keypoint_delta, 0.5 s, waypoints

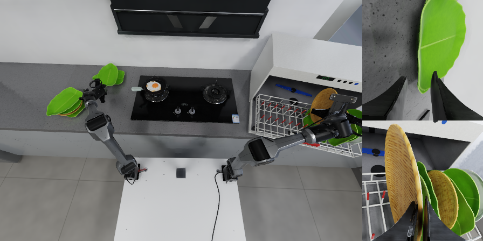R 678 554 354, 66 47 58, 75 -36 -56, 5. L -514 796 691, -4 55 84, -1 -84 55, 26. Camera 865, 1 88 48, 100 -1 0

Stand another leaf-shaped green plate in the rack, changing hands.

R527541513500514488492519493 L497519537497495503499503499
